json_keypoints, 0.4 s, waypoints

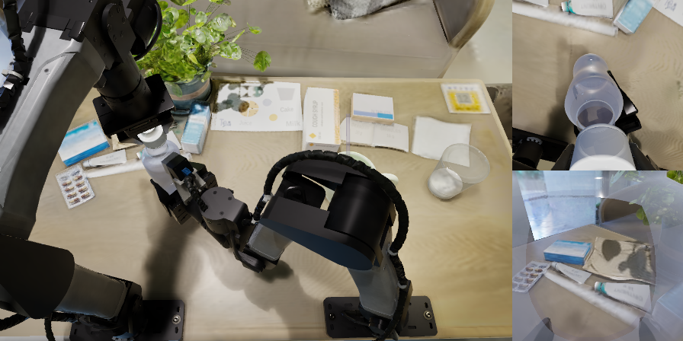R 257 164 101, 71 70 -10, 71 -71 0, 63. L 254 162 244, 12 -3 -99, 42 -90 8, 40. Camera -81 3 723, 48 -1 -88, -2 -100 1
{"right": {"points": [172.1, 80.4, 113.0, 227.7, 193.8, 100.5, 286.0, 135.2, 100.7]}, "left": {"points": [240.2, 166.1, 363.2, 267.0, 135.2, 246.4, 241.8, 189.6, 241.7]}}

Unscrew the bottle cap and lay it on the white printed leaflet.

{"right": {"points": [171.2, 79.7, 115.1, 241.4, 178.6, 102.5, 271.3, 148.1, 102.6]}, "left": {"points": [288.9, 118.0, 353.1, 307.6, 101.4, 235.3, 305.7, 121.3, 233.9]}}
